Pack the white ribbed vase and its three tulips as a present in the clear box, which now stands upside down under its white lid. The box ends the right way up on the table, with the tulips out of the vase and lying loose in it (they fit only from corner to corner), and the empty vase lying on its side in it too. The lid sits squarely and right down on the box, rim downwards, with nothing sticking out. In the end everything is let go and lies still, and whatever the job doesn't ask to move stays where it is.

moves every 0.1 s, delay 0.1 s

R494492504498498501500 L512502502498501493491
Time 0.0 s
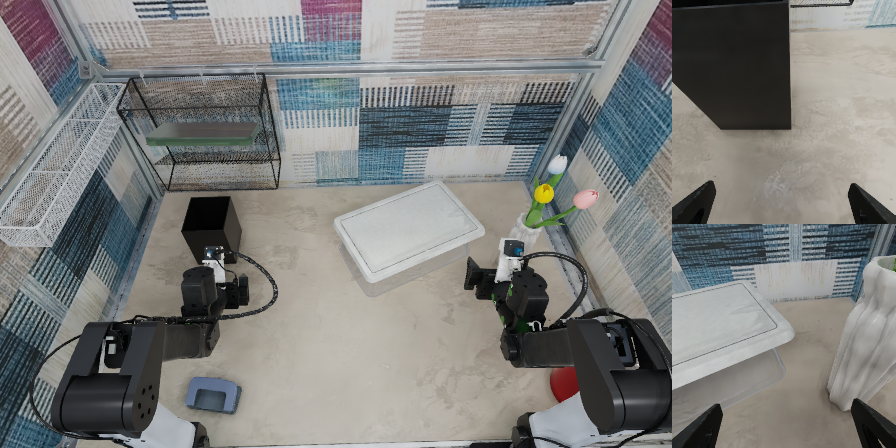C551 R584692381500527596600505498092 L428703379492550586600508504091

R489483508496497502500 L525503505496502486491
R484473515493495503500 L535504507494503479487
R481467520492495504500 L539502510494503476491
R480475522487495504500 L540501509493503474487
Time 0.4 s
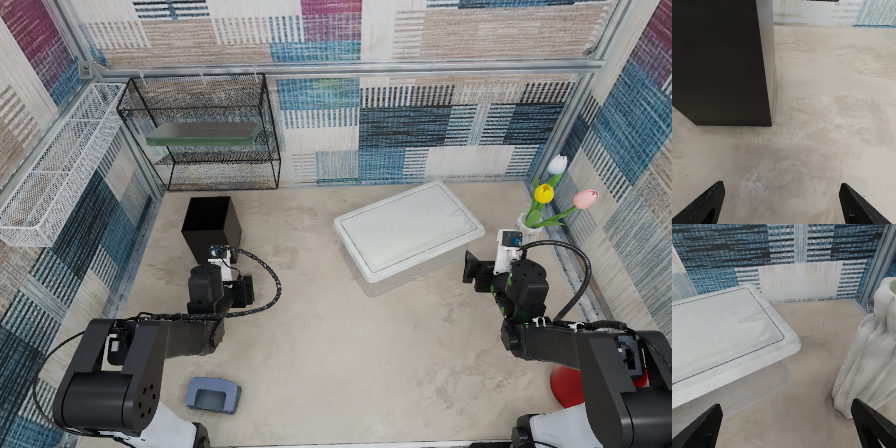C551 R581684386498529596600506501092 L436704380502554584600495501075

R479486522483494504500 L541502506491503473491
R479492524480494503500 L542501505490503473487
R479495527479495503500 L542500505490502473491
R480500529477495502500 L543500504489502473487
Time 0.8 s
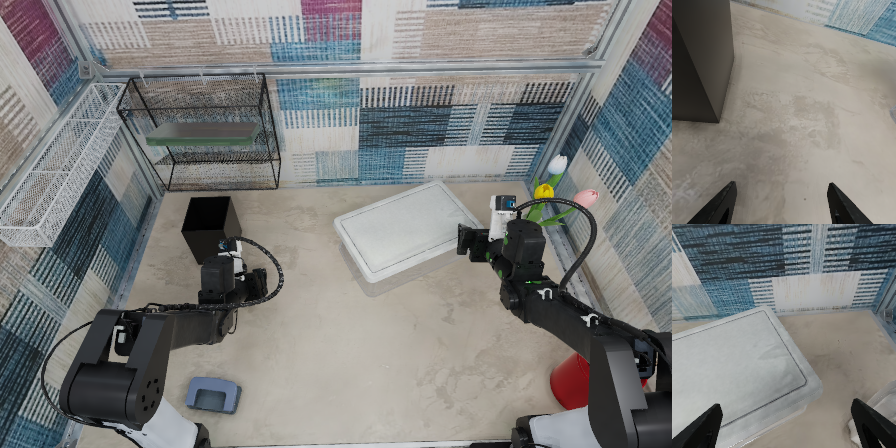C551 R576675396492540591600509505092 L447705382518558580596472499058

R480503528477495502500 L543500504488502473491
R482505528477495501500 L543499504488502474487
R482508527478495501500 L542498504488502474492
R483511527479495501500 L543498503487502474487
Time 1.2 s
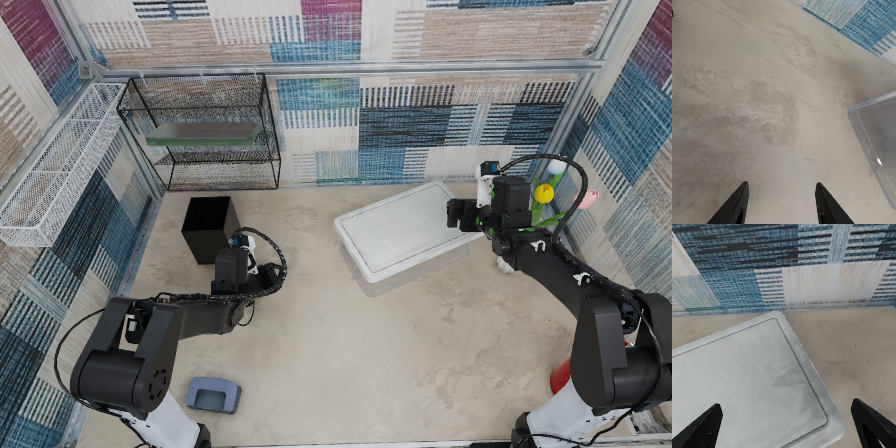C551 R572673407489554583599510507092 L458705383532560574588452501044

R484513526480495502500 L543498503487502474491
R486516525480495502500 L543497504486503475487
R487517524481495502500 L543497505486503475491
R489519522482495502500 L543497505486503475487
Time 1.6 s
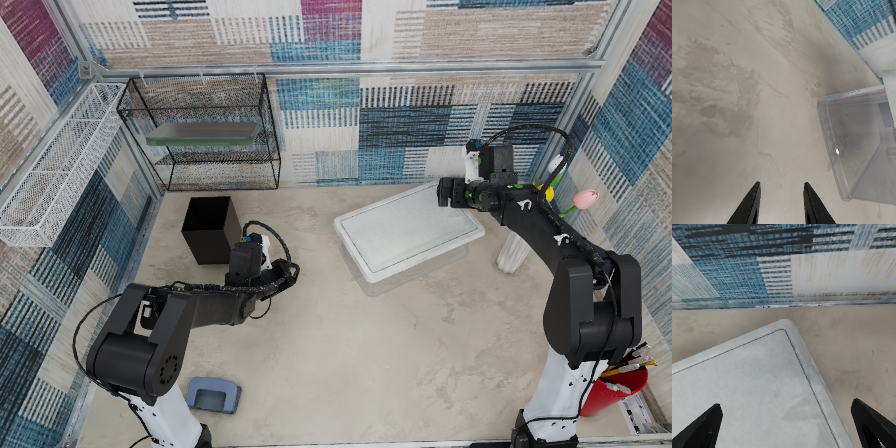C551 R568674420486567573599512508092 L471706384547559566575434506027

R491521520483495502500 L544499505486503475491
R493522515484496503500 L542499505487503476488
R495521511486496503500 L537497506489503478492
R496519506487496503500 L531494506491503481500
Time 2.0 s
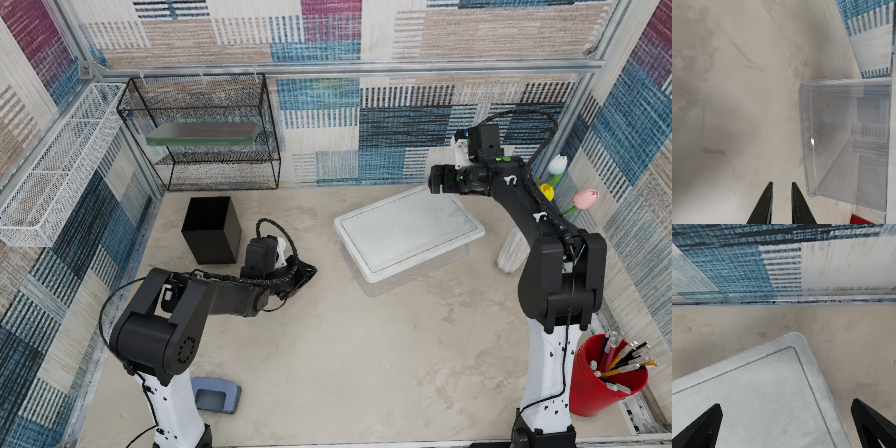C551 R565680430481576562598516510092 L484710385562556555557420517008

R499513501491497502500 L521492506495502486500
R501511499492497502500 L519492506496502488492
R501510499494497502500 L518494505497502490492
R501508503495497502500 L518495505497502491500
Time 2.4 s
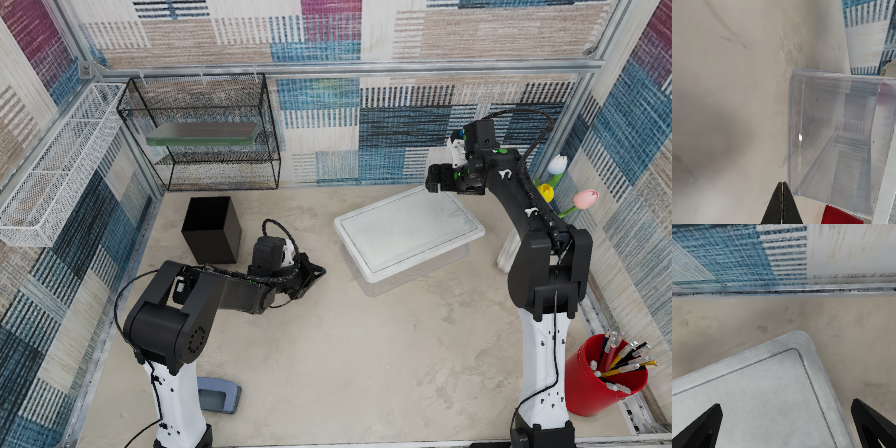C551 R565682431479580556598519510092 L489710386569552551548415522000

R501510503495497502500 L516496504497502492500
R501510502495497501500 L515496505498502492500
R501509501496498501500 L514496505498502492500
R500509501496498502500 L514496505498502492500
